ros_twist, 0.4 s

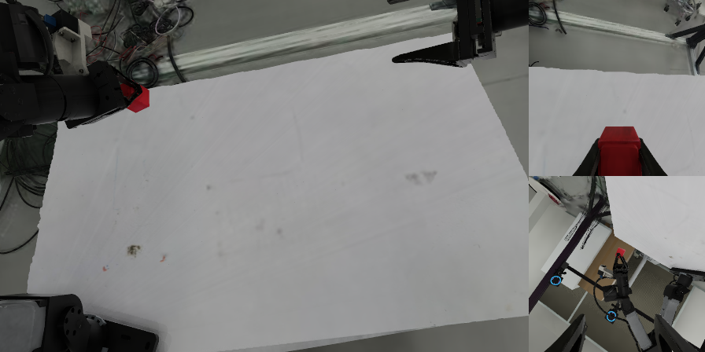R 412 -38 240, 0 90 -44, -81 -26 -52, 64. L 356 346 126, 67 -11 -73, 26 -89 37, 31. Camera 57 -4 562, 40 21 -89, 24 -96 -12

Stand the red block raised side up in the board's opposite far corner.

right_twist: {linear: {x: 0.000, y: 0.000, z: 0.002}, angular: {x: 0.00, y: 0.00, z: 0.00}}
right_gripper: {position: 0.064}
left_twist: {linear: {x: -0.015, y: 0.123, z: -0.077}, angular: {x: 0.34, y: 0.30, z: 0.15}}
left_gripper: {position: 0.015}
